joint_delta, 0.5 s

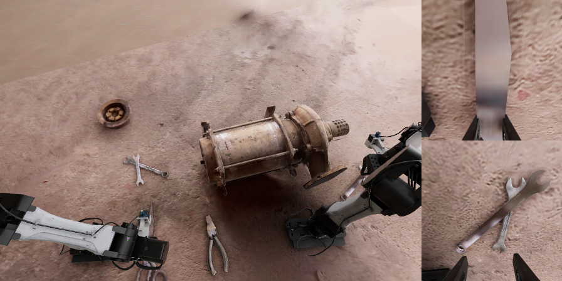R joints -53 92 67 -66 0 -48, 164 -602 96, -1 0 -100, -10 -99 0, 52. L joints -103 73 33 -51 0 -101, -37 217 20, 0 2 -100, -4 -100 -2, 26. Camera -109 -7 864, 50 -2 -86, -6 -100 -1

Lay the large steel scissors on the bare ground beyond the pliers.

R498500502501497691501 L499500501501500500520
